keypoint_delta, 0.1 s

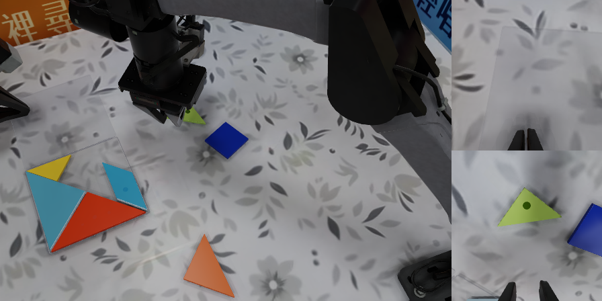R -77 546 412, 3 100 2, 94 -2 -33, 22. L -326 589 458, 64 68 35, 50 -3 -87, 5. Camera 608, 0 84 54, 100 -1 0

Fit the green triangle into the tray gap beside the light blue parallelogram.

R497499502500499500491501503 L500500500502500496497500504
